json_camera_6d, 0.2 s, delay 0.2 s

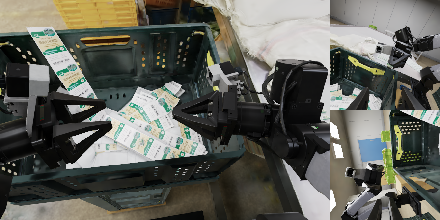R 27 6 410, -99 -9 15, 8 51 86, 13. L -103 8 371, 93 -29 21, 36 66 -66, 49. Camera 588, 7 -43 -90
{"right": {"position": [0.027, 0.006, 0.410], "rotation": [0.150, -0.858, 0.492, 0.084, 0.507, 0.858], "gripper": 0.013}, "left": {"position": [-0.103, 0.008, 0.371], "rotation": [-0.053, -0.696, -0.716, 0.357, 0.656, -0.665], "gripper": 0.049}}

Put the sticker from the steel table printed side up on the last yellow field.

{"right": {"position": [-0.015, 0.014, 0.377], "rotation": [-0.051, -0.898, 0.438, -0.038, 0.440, 0.897], "gripper": 0.000}, "left": {"position": [-0.092, 0.011, 0.370], "rotation": [0.035, -0.526, -0.849, 0.290, 0.819, -0.496], "gripper": 0.050}}
